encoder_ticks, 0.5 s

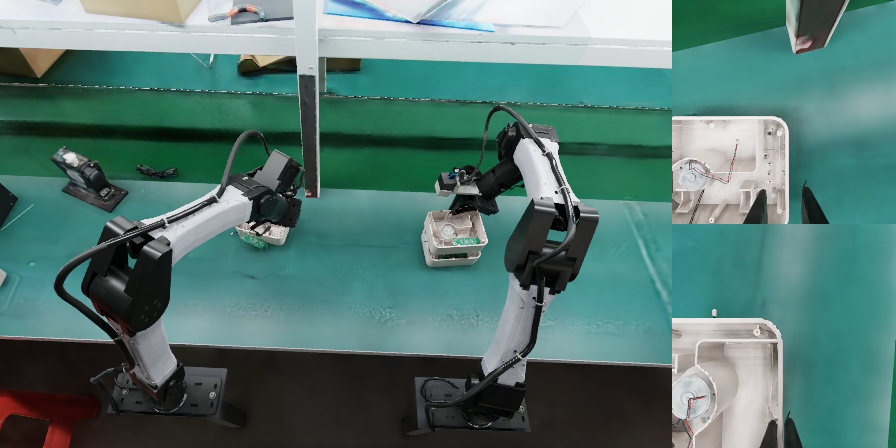R joints -8 129 116 -86 -28 -107, 412 -288 110, -6 50 -86, 99 12 0, 3. L joints -30 106 77 -36 -7 -15, 393 112 96, 44 -9 -89, -22 -98 -1, 18. Camera -100 -19 884, 51 1 -86, 4 -100 1
1954,3519,3364,1075,1725,830,3,1710,3252,2928,1635,1964,1875,18

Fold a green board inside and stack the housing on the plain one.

1949,3522,3325,1114,1729,825,0,1710,3310,2872,1747,1963,1875,19
